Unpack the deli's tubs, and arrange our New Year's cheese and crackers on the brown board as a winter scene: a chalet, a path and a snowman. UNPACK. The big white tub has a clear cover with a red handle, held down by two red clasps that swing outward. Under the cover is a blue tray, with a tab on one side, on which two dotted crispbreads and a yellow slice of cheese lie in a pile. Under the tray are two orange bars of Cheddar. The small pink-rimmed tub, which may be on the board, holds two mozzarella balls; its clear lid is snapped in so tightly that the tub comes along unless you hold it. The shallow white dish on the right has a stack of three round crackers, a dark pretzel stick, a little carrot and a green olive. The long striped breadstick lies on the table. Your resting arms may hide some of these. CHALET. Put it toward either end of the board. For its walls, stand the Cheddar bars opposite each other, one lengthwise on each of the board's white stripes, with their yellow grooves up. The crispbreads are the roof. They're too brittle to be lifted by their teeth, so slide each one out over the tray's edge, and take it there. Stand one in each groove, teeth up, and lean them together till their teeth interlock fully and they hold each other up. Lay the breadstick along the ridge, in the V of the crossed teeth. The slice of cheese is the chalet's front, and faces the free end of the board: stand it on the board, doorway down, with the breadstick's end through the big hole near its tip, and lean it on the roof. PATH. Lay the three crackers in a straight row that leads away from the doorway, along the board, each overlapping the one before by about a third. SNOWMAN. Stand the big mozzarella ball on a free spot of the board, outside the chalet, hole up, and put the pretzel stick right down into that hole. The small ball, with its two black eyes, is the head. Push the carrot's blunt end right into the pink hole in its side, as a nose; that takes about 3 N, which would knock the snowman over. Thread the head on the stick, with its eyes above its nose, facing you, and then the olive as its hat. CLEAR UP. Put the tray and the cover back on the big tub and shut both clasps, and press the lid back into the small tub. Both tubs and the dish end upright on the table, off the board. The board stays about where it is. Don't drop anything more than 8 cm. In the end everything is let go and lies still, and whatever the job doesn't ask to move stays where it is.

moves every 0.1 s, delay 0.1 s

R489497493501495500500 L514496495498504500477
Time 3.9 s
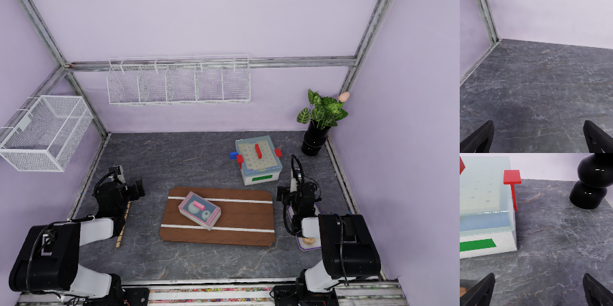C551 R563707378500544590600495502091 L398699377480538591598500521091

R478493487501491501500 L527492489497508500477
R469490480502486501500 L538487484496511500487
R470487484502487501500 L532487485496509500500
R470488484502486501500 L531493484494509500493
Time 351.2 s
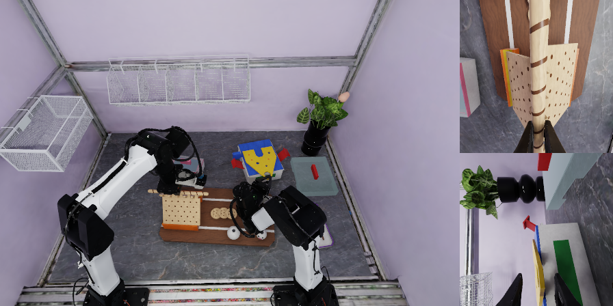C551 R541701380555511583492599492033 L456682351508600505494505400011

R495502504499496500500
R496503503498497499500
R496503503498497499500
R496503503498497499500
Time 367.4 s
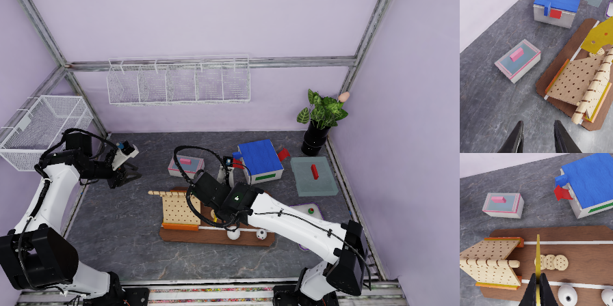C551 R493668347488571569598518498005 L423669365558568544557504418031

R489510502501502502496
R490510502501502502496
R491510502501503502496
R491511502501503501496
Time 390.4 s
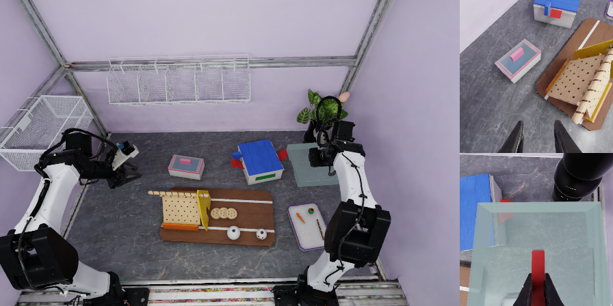C551 R579679388493583556599502510012 L423669365558568544557505418031

R460490498502497500490
R460489497502497500490
R460488499502497500490
R462487499503497500490
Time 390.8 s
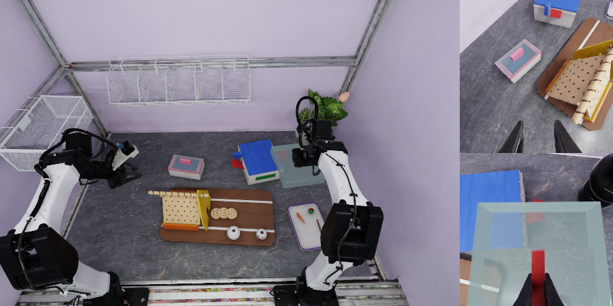C551 R564680388488584553598503518012 L423669365558568544557505418031

R463491502502498500490
R463494506501498499490
R470496508
R473500517499500499490
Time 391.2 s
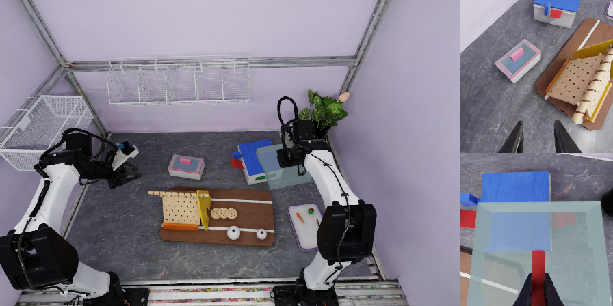C551 R550681388485585551597503524012 L423669365558568544557505418031

R475503525499501499490
R482500524
R483504525498502499490
R484505528497502499490
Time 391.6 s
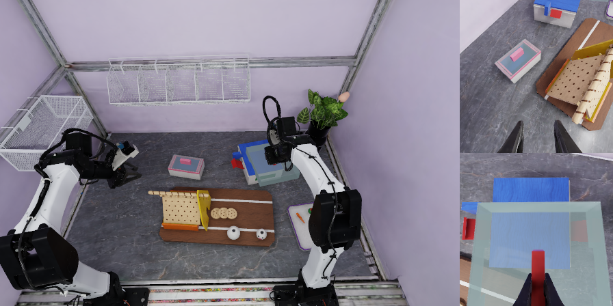C551 R541685394485586548597503526012 L423669365558568544557505418031

R486503530
R487496529501502499490
R489488524503501499490
R491480525505501500490
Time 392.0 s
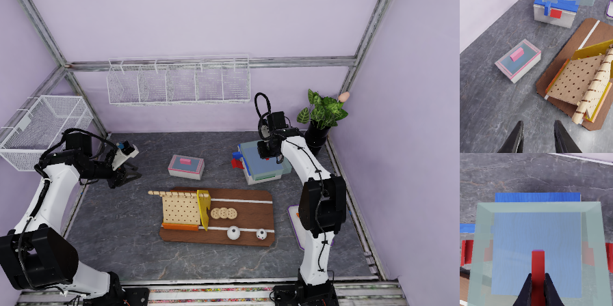C551 R536688404485587547597503525012 L423669365558568544557505418031

R493472523509501501490
R494469520511502501490
R497479511508502501490
R498487508505501500490
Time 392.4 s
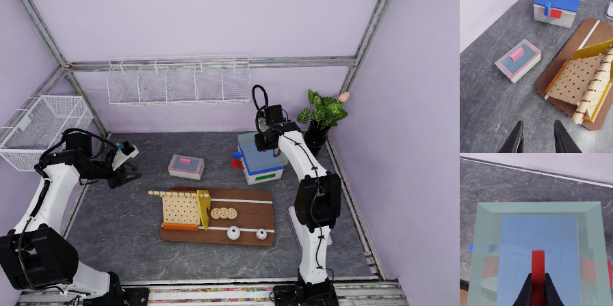C551 R534683410484583553597503525012 L423669365558568544557505418031

R499492504503501500490
R500496502
R500497501501501499490
R500498501
